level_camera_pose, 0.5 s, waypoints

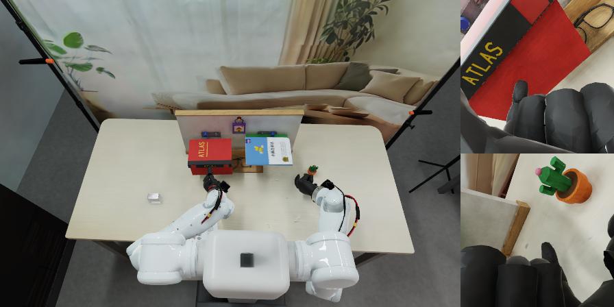R 353 1217 607, 38 68 63, 86 -1 -51, 66, tips -28 -111 202, -24 -192 198, -20 -127 109, -5 -129 101, 11 -124 92. L -95 1126 598, -6 -15 99, 1 99 15, 62, tips -43 97 193, -39 169 192, -34 122 110, -15 126 104, -3 128 97. Camera 1277, -2 85 52, 100 2 0
R588804402538568563586499449066t500500500i500500500m500500500r500500500l500500500 L476781399494485599501599515062t500500500i500500500m500500500r500500500l500500500

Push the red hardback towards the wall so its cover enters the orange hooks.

R592806406539568562585501447070 L476781399494485599501599515065
